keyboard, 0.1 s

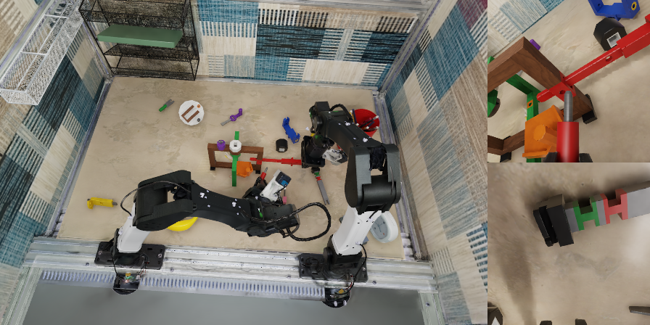R 226 882 500, -16 99 2, -6 1 -100, 14. L 72 850 412, 5 37 93, 82 52 -25, 13. Camera 946, 2 87 49, 100 -2 0

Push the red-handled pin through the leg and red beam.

R> a8 x14 L> x13
